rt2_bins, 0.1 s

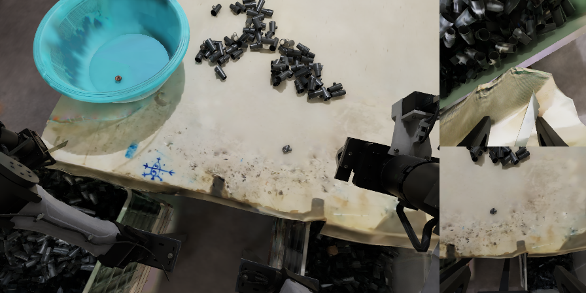R 275 -234 303, 47 -1 -89, -1 -100 1, 92. L 171 562 12, 4 2 -100, 59 81 4, 50. Camera 103 -8 700, 32 8 -94, 25 -97 0

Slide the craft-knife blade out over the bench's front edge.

0 128 128 128 128 128 128 0 128 126 128 128 129 130 114
